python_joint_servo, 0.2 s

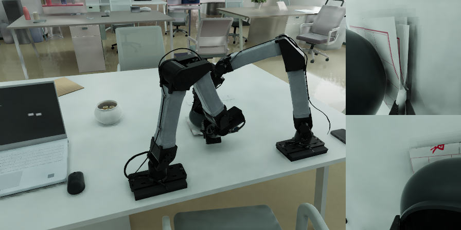R joints 49 111 84 -37 -10 67, 281 64 101, 15 44 -89, -23 -86 -46, 8. L joints -77 100 40 -10 -46 27, 185 41 25, 75 -7 -65, -65 8 -76, 9. Camera -555 434 631, 81 -26 -53, -30 -95 1
right.servo_j([0.858, 1.944, 1.469, -0.643, -0.174, 1.169])
right.gripper.move(0.008)
left.servo_j([-1.351, 1.751, 0.691, -0.179, -0.803, 0.465])
left.gripper.move(0.009)

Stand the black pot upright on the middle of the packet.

right.servo_j([0.858, 1.957, 1.485, -0.675, -0.177, 1.161])
right.gripper.move(0.000)
left.servo_j([-1.351, 1.751, 0.690, -0.178, -0.803, 0.465])
left.gripper.move(0.000)
